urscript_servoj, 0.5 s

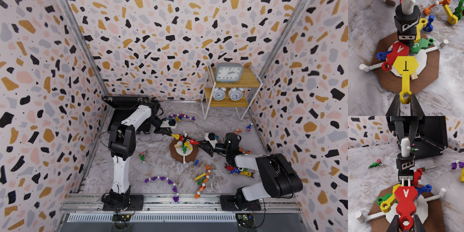R joints 11 86 22 41 -56 -17, 283 -104 122, 34 91 -23, 94 -35 -1, 15. L joints -18 123 103 -73 45 93, 349 70 129, -24 -68 -69, -94 34 0, 14. Camera -129 62 879, 64 -2 -77, 0 -100 2
servoj([0.1963, 1.4977, 0.3868, 0.7159, -0.9773, -0.3020]) # right
rq_move(214) # right
servoj([-0.3113, 2.1402, 1.8016, -1.2769, 0.7879, 1.6273]) # left
rq_move(216) # left

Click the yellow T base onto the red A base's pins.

servoj([0.2240, 1.5052, 0.4171, 0.7029, -0.9491, -0.3002]) # right
rq_move(255) # right
rq_move(255) # left
